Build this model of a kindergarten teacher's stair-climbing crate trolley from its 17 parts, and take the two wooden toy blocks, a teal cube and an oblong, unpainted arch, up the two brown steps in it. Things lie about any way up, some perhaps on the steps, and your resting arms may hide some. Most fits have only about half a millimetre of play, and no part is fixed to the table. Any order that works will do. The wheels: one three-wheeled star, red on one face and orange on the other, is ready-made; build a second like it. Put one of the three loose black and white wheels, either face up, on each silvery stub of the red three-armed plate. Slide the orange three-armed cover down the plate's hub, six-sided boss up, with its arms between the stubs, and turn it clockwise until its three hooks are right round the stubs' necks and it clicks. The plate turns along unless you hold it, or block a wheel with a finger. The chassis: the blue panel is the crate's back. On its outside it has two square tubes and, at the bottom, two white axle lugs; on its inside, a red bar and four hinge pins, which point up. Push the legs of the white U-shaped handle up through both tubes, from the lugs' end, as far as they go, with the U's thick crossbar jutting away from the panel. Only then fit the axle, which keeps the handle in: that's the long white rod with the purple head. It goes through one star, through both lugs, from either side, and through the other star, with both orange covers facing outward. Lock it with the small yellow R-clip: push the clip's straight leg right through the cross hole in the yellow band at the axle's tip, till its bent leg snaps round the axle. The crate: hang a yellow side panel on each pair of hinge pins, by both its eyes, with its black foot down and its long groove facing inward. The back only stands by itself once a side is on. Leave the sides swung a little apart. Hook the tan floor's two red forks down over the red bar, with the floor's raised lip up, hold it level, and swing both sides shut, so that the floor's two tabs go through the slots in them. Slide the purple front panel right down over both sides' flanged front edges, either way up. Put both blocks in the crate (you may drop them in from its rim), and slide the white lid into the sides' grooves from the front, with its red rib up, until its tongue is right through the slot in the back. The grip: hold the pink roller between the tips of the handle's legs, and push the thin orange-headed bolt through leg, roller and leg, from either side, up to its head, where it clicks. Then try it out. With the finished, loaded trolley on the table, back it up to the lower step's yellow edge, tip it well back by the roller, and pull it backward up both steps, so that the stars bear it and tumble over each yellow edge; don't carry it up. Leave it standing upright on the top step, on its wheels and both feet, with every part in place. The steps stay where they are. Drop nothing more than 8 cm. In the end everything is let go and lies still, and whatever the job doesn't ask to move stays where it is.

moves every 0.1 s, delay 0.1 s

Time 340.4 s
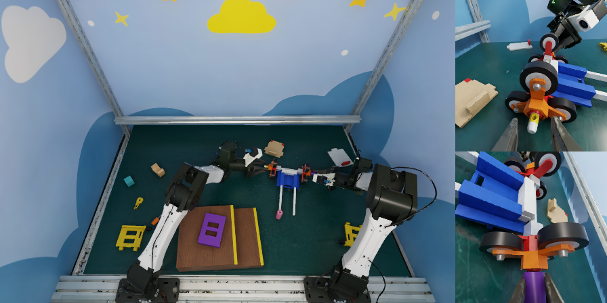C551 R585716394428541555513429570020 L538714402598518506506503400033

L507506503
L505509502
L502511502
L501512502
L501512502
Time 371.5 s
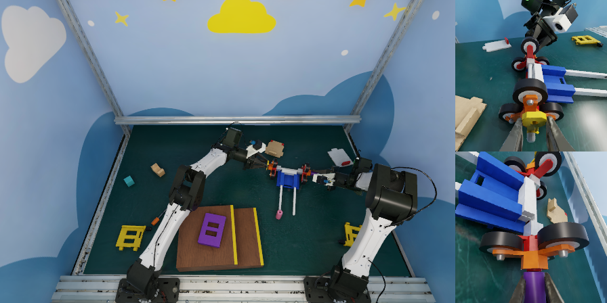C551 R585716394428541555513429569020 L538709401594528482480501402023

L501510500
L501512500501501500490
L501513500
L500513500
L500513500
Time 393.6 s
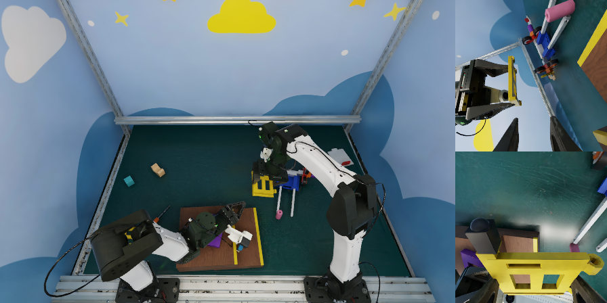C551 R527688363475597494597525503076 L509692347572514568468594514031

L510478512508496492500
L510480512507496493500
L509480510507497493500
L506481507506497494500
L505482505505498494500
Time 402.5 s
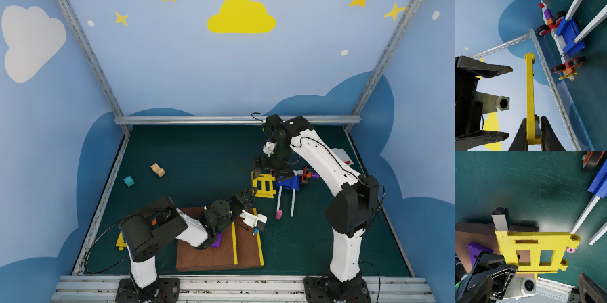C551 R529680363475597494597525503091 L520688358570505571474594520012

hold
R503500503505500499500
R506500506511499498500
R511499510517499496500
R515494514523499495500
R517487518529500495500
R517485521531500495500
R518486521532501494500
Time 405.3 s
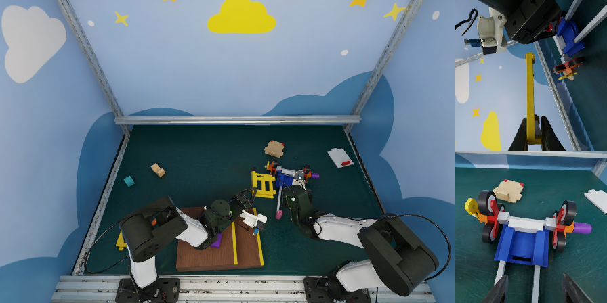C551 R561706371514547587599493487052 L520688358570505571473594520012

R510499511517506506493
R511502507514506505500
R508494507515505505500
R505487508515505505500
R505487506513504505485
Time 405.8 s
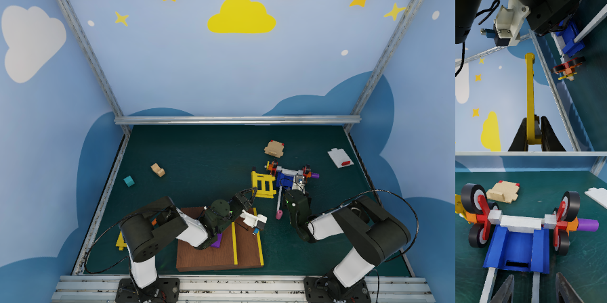C551 R563713374516542589599495485045 L520688358570505571473594520012

R507488504512504504485
R508490502510504504492
R507493500509504503500
R506493500509504504500
R506494500509504504500
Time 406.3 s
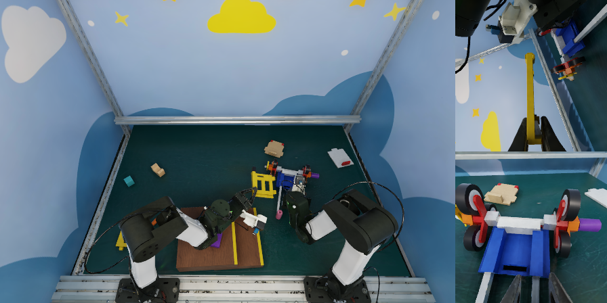C551 R563715374516539590599496484031 L520688358570505571473594520012

R506491500508504503500
R506487500508504503500
R506485501509504504500
R506485500508504503500
R506486500508504503500
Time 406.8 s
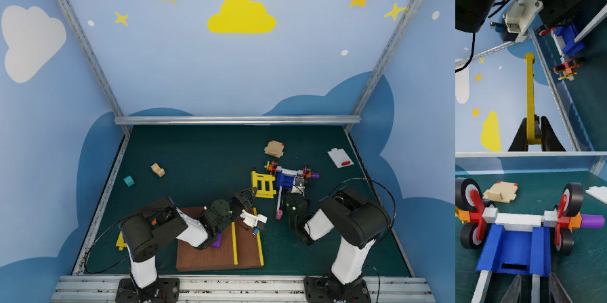C551 R563716375516538591599497484031 L520688358570505571473594520012

R506487499507503503500
R505487500507503503500
R504488501506503502500
R502490502505502502500
R500493502503501502500
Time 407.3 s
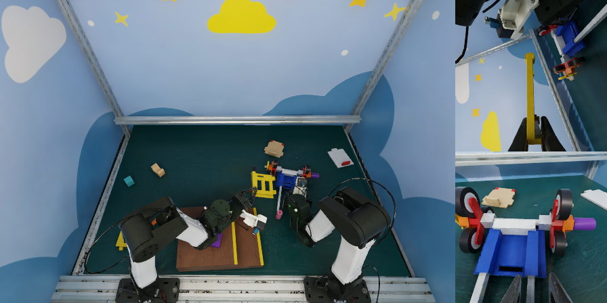C551 R565714374518534592598499481031 L520688358570505571473594520012

R500496501
hold
hold
hold
hold
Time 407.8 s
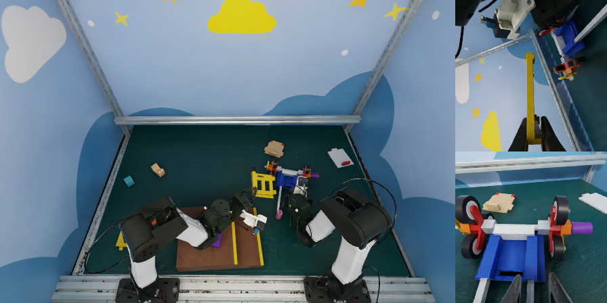C551 R565713375518533593598500481031 L520688358570505571473594520012

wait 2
R499502499
R499504505499501500500
R500506511499502500500
R500507517499503500500
R500510519499503499500
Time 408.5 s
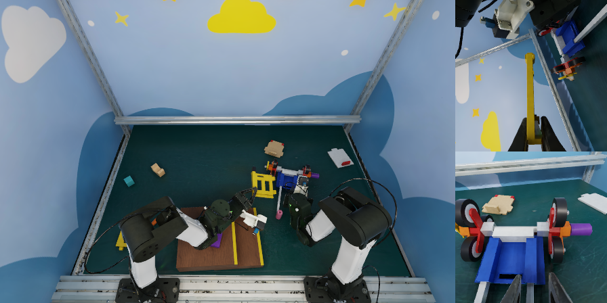C551 R565713376519532593598501479031 L520688358570505571473594520012

R500510516
R501510512
R500507512
R499505512
R497505513
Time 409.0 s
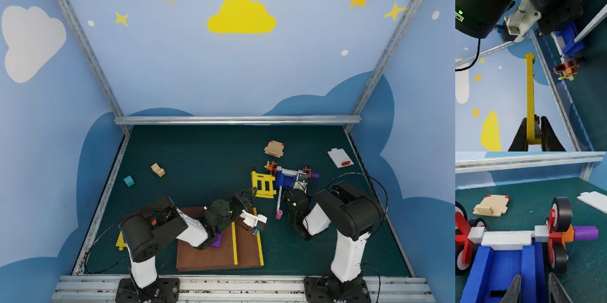C551 R567715380522533592597501476031 L520688358570505571473594520012

R497505513
R496505512
R495503510
R495502508
R494502507
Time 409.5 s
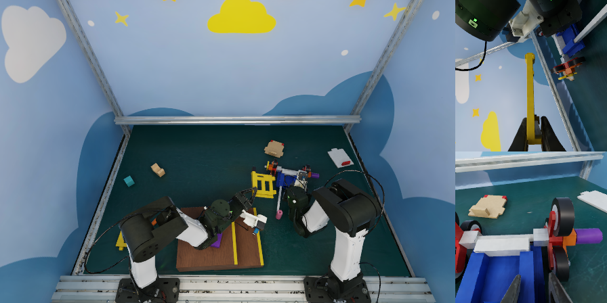C551 R568716383523534591597501475031 L520688358570505571473594520012

R495502506
R495502506
R495502506
R496502505
R497501503
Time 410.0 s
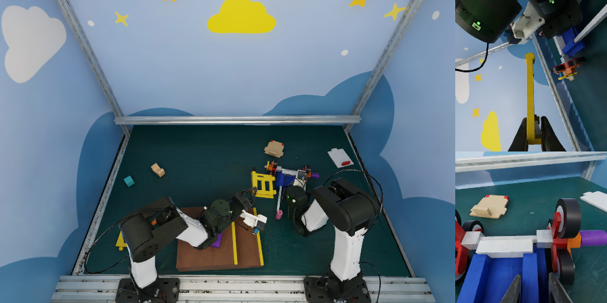C551 R567717384522534592597501476031 L520688358570505571473594520012

hold
hold
hold
R500500500500500500487
R500500499500500500487
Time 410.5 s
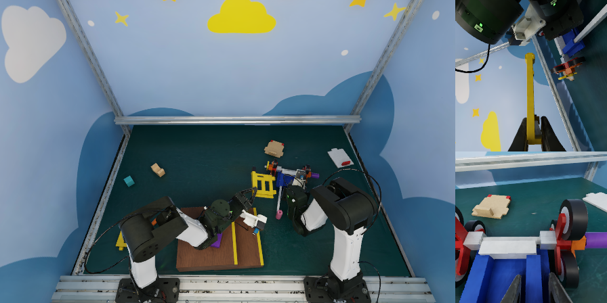C551 R566717384521533592597500477025 L520688358570505571473594520012

R500500499500500500493
hold
hold
hold
R500501499500500500481
R500500499500500500481
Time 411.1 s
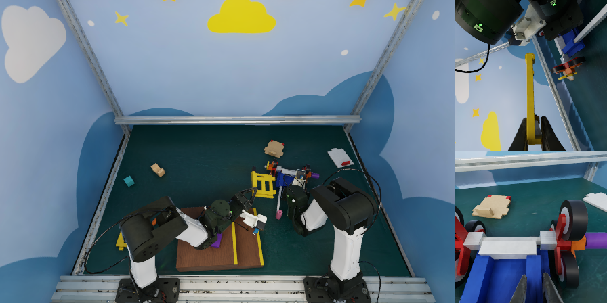C551 R566717384521533592597500477017 L520688358570505571473594520012

R500501499500501500485
R500501499499501500485
R500501499499500500485
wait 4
L490499493
L480498485
R500498500495500501490 L468492488500496500490
R500494500491500502490 L463484496500493499490
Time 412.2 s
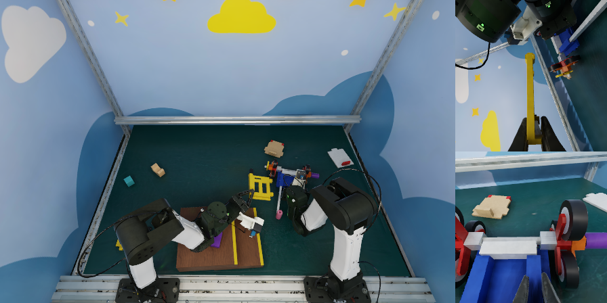C551 R566717384521534592597500477015 L515688354570506571472594519012

R500494500490500503490 L469484504500493499490
R499493500488501504490 L468486512499490501490
R499490502487502504490 L467492517498489503490
R499489502486502504490 L466494518497489504490
R496487500486503505490 L461498519496488504490
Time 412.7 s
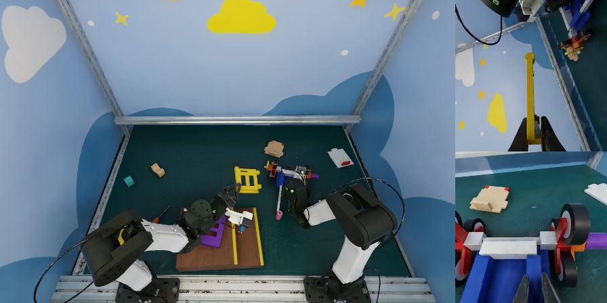C551 R566715383521547586597499477015 L504677358564501577475595520012

R493486499486505506490 L459503518496487504490
R491486498486506506490 L460507517495487504490
R488485498488509506490 L459513516495487504490
R483485496490512506490 L458516515496487503490
R481485495492513505490 L458517514496487503490
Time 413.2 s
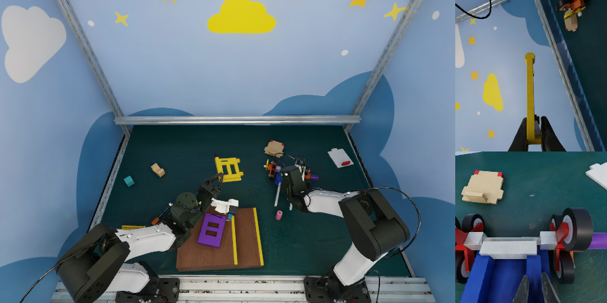C551 R563712383523566571595499469015 L486674365549502587471595514012

R481486496497517503490 L458519512497487502490
R483487499501521501490 L457517510498487501490
R486487501504522500490 L460516508499487500490
R484487501505523499490 L460512506501487499490
R482486500506525499490 L460509505503487498490
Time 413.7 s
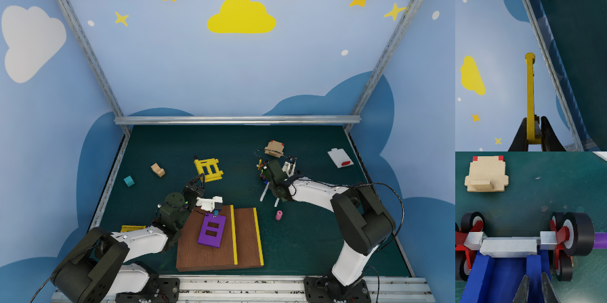C551 R552711380531573560589500455015 L470682369534508594466594504012

R488486502506522498490 L468506504503490498490
R487486501505523498490 L481503503502494499490
R487485500503525498490 L493499502502497499490
R482484501500527500490 L498498501502498499490
R480483499498527502490 L498499501
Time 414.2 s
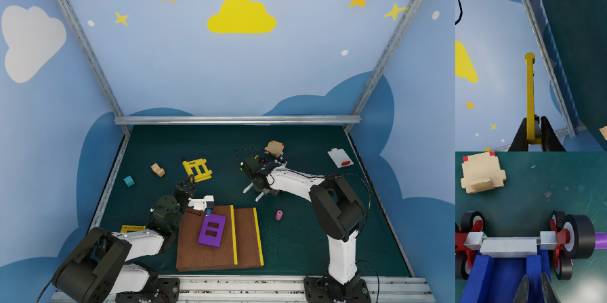C551 R540711382542576549575501434015 L462683369527507596466594503012

R485483496495527504490 L498499501
R490485494492526506490 L498500501
R493488491489524508490 L498502501
R493490490488522509490 L499502501
R495491489487519511490
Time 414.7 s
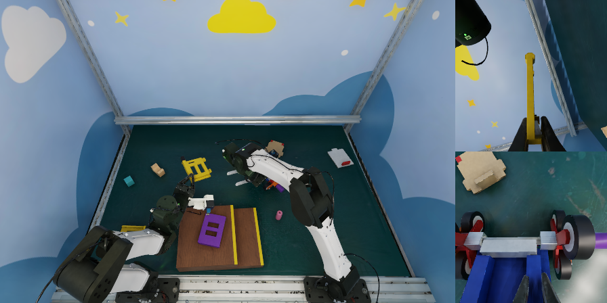C551 R528707385540586532554506416015 L462683370525506597467594503012

R498492491486518512490
R501493492486517514490
R500493493486515515490
R501495493487513517490
R499496493487511518490
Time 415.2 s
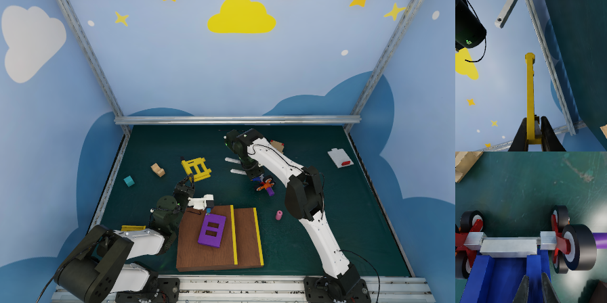C551 R524706386522596514535506407015 L462683370525505597467594503012

R500497494487509520490
R499496496489507522490
R500496497489505525490
R499498496489502527490
R498498496490499528490
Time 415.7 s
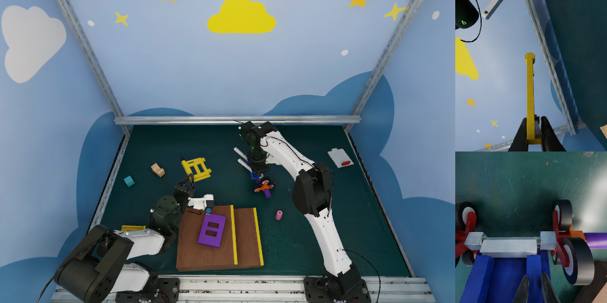C551 R526706386501600503524502403015 L462683370525505597467594503012

R498498496490498529490
R495499495493497522490
R495500495493496521490
R496500495494495521490
R498500496495496518490
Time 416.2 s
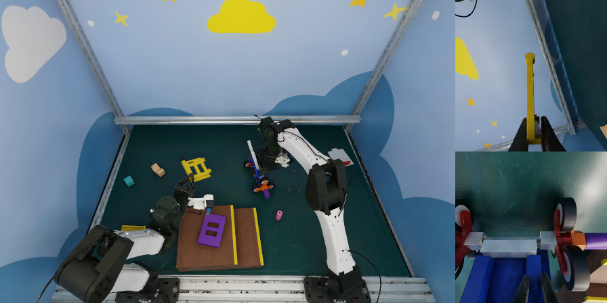C551 R527705387471595494522501402015 L462683370525505597467594503012

R502500496494496519490
R504500497494496519490
R502501496496496515490
R500501496497497510490
R497501495498497506490
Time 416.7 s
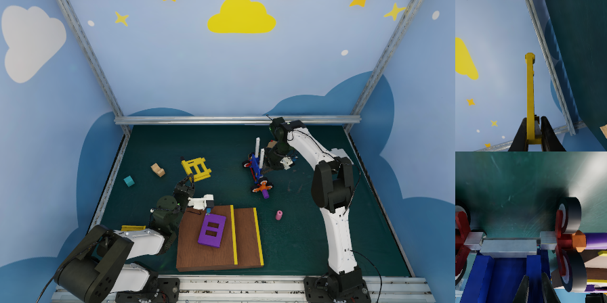C551 R529705387455589490522500403015 L462683370525505597467594503012

R497501495499497504490
R497501495499498504490
R497501495499498503490
R499501495
R502501496
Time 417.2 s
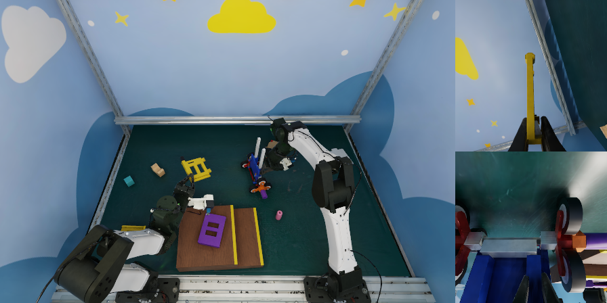C551 R528705387450586489523501403015 L462683370525505597467594503012

R503501497
R503501497
R503501497
R503501498
R502501499
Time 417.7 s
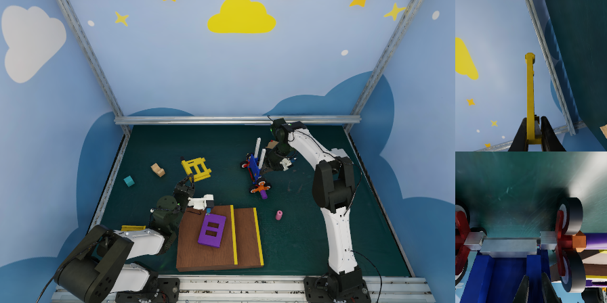C551 R528705387450586489524501403015 L462683370525505597467594503012

R502501499
R502501499
R502501499
R502501499
R502501499
R502501499
R502501499
R501501499
R501501499
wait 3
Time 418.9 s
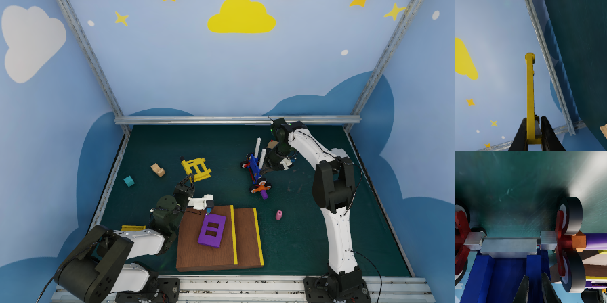C551 R528705387451586489524502403015 L462683370525506597467594503012

L506503503496502496490
L512506505492504493490
L518509508488506489490
L521512509485507486490
L523516507482507484490
L524518505480507483490
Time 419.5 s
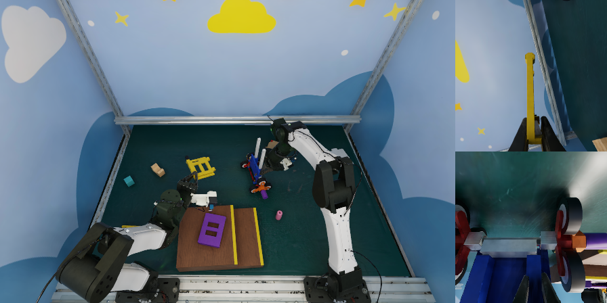C551 R528705387451586489524501403015 L466685373531514594479597493012

L525518503478506482490
L525518503477505482490
L524518501477505483490
L522518499476504483490
L521518497476503483490
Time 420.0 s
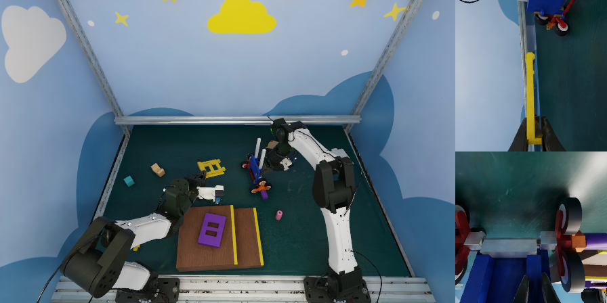C551 R528705387451586489524501403015 L474689376539527588497596472012

L522516496475502484490
L522515495475502484490
L521515494475501484490
L519515493474500485490
L519515491473500486490
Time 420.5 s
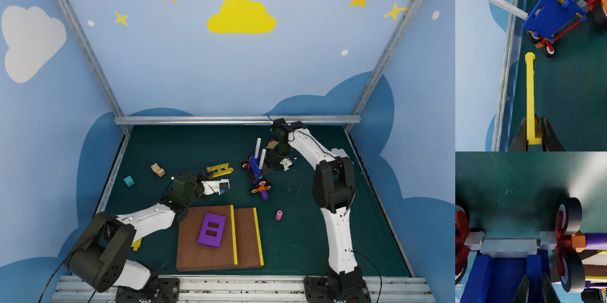C551 R528705386451586489524501403015 L481692376547541578515583447012

L519513490474499486490
L519512489474499486490
L519512487473498487490
L518511487472498488490
L518509486473497488490
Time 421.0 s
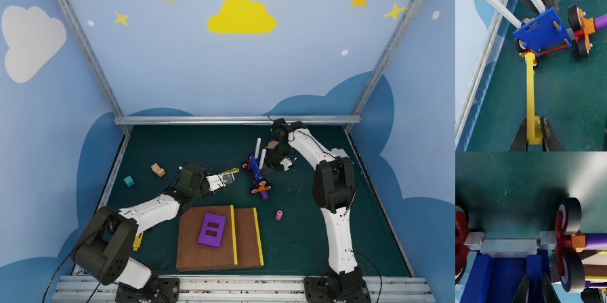C551 R528705386451587488524501403015 L489694375554555564531558425012

L518509485473496489490
L518510484472496490490
L518509484471495491490
L518507484472495491490
L517506484473495492490
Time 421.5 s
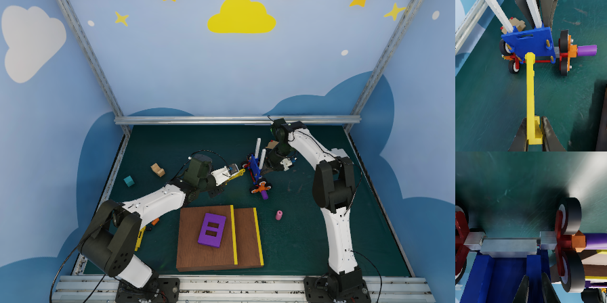C551 R528705386451587488524501403015 L495694373558563552542532415012

L513507485479497494490
L511508488483498497490
L510507490487499498490
L511506492490499499490
L511504493491500499490
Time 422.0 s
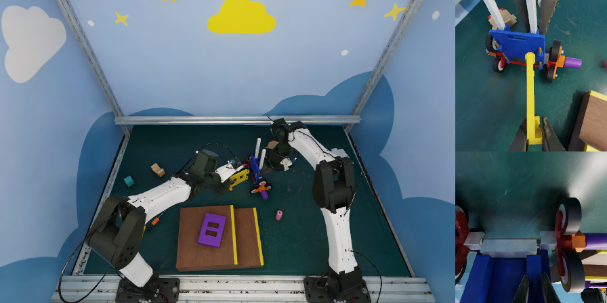C551 R528705386451587488524501403015 L500695371560569541549510413012

L511503494492500499490
L511503495492500499490
L508503495494501500490
L505504494496501500490
L502504494497502501490
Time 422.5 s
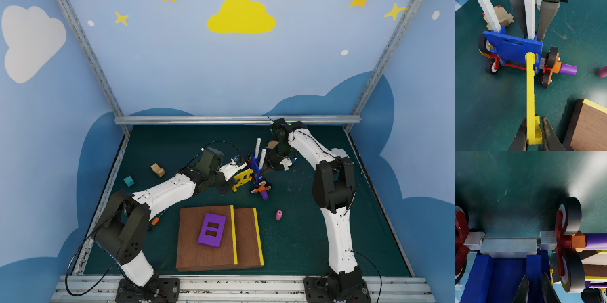C551 R528705386451587488524501403015 L503695371560570538551503414012

L502503494498502501490
L502503494498502501490
L502503494498502501490
L502502495
L501502497
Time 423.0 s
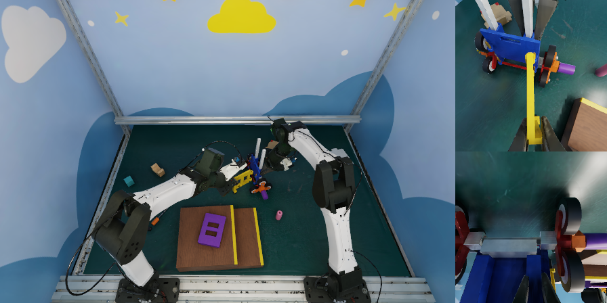C551 R528705386451587488524501403015 L503695370560571537550502414012

hold
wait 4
L503500502
L505501503
L508501505
L509501505
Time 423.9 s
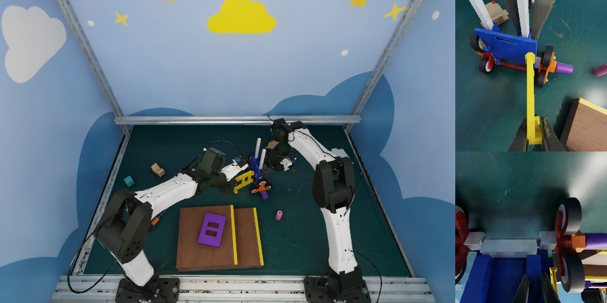C551 R528705386451587488524501403015 L505696370560572535549501413012

L507500505
L506499505
L505499505
L505500506
L503503504
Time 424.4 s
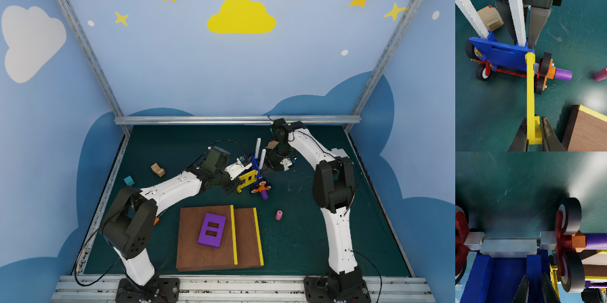C551 R528705386451587488524501403015 L508696371561571534548502412012

L500505503
L499504503
L499503503
L499502503
L499502503
L499501503
L499502503
L499501503
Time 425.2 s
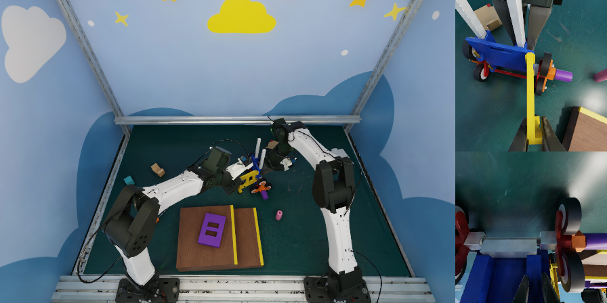C551 R528705386451587488524501403015 L508697371561572534548501412012

L499501503
L499501502
hold
hold
hold
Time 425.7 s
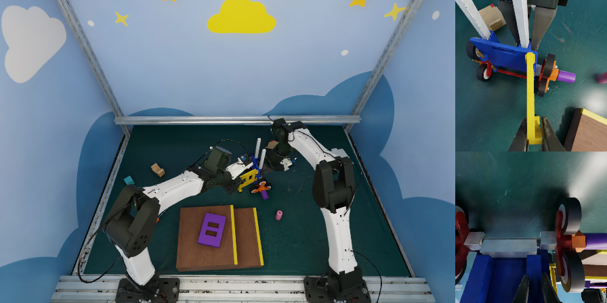C551 R528705386451587488524501403015 L508697372560572536550502413012

L499502499
hold
hold
hold
hold
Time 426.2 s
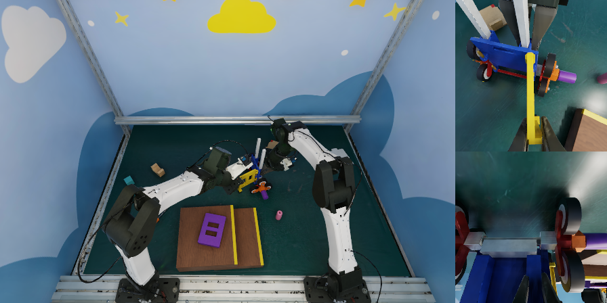C551 R528705386451587488524501403015 L508697372560572536550502413012

L499500500
L498500500499500500490
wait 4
L500501499
L500503499
L500504499
L500505499
L500506499
L500507499
L501507500
L501506500
L500506500
L500506500
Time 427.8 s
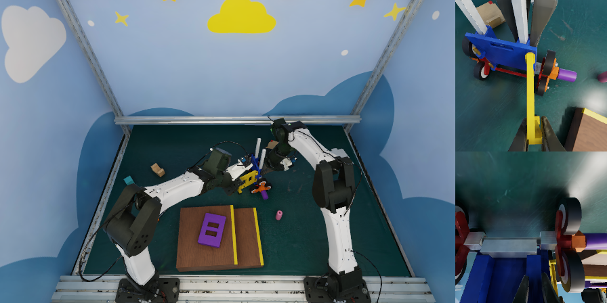C551 R528705386451587488524501403015 L508699372560572535549501413012

L500505500
L500504501
L500503501
L500503501
L500503500
L500502500
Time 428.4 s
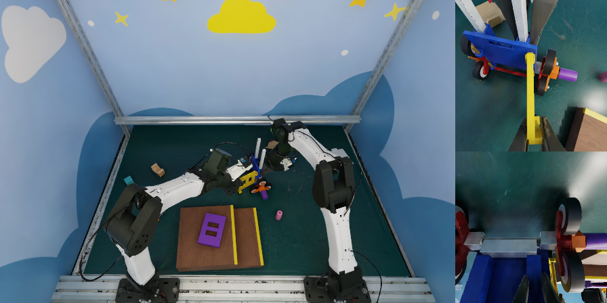C551 R528705386451587488524501403015 L508700372560572535549501413012

hold
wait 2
L500502500
L500504500
L500505500
L500506500
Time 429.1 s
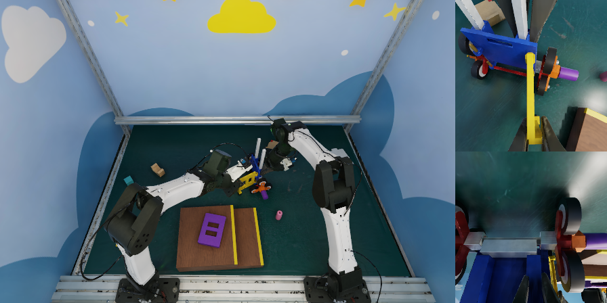C551 R528705386451587488524501403015 L508701372560572535550501413012

L500505501
L500505501
L500503500
L500503500
L500503500
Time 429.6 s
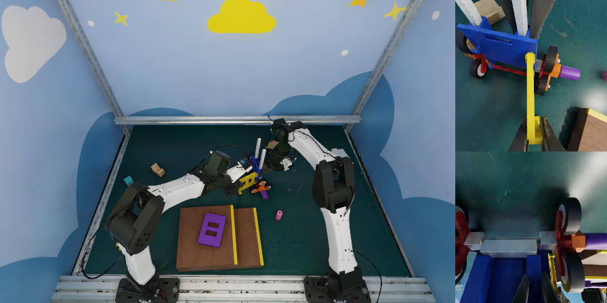C551 R528705386451587488524501403015 L508702372560572536550501413012

L500503500
L500503500
L500503500
L499503500
L499502500
L499502500
L498502500
